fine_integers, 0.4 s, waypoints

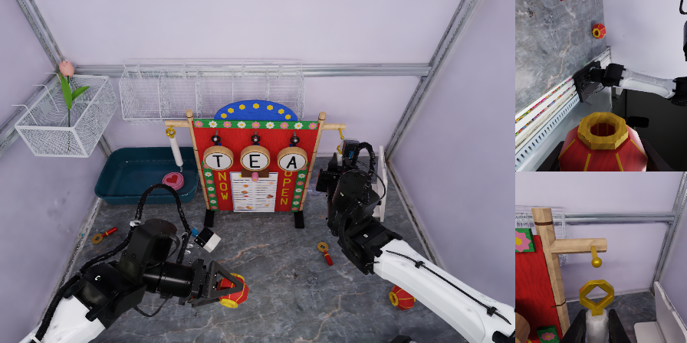R 403 -207 346, 98 -20 -1, -20 -98 1, 17. L 129 57 248, -6 -91 -42, -10 -41 90, 60. Camera -57 18 817, 66 -4 -75, -3 -100 2
40345,-20679,34643,21242,-2040,20927,1700,12938,5666,24792,20003,-1392,54,5984

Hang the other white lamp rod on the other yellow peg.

40262,-20712,35584,21006,-2166,21249,368,12942,5663,24809,20000,-1395,58,4604
